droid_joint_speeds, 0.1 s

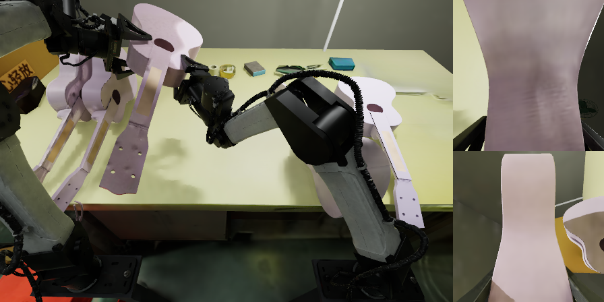R joints 45 137 88 66 11 110, 477 138 235, 79 54 28, 0 47 -88, 65. L joints 9 107 98 -42 58 -29, 469 230 281, 46 -79 -41, -3 -47 88, 93. Camera -90 -1 549, 64 1 -77, 2 -100 0

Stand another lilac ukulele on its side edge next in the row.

[0.00, 0.00, 0.00, 0.00, 0.00, 0.00, 0.75, 0.00, 0.00, 0.00, 0.00, 0.00, 0.00, 0.01]
